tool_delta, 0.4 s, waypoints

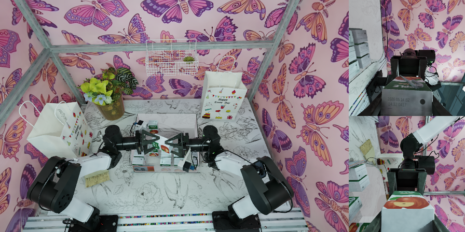R -32 685 384, -100 2 -2, -2 -100 3, 49. L -79 688 408, 100 2 8, 2 -100 2, 51. Camera 919, -1 78 62, 100 1 0

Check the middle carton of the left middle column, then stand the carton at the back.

R505502490499499499543 L500500500500500500490
